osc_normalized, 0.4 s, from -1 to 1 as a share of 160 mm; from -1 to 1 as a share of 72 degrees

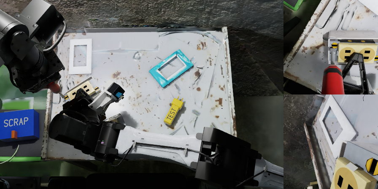R 263 190 720, 83 32 -45, -29 -44 -85, 0. L 251 238 831, 0 -1 -100, 57 -82 1, 22. Camera -1 -8 1504, 31 4 -95, 1 -100 -3

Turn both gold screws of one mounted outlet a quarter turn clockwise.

[0.000, 0.000, 0.000, 0.002, -0.001, 0.000, 1.00, 0.002, 0.002, -0.027, 0.000, 0.000, 0.000, 0.78]
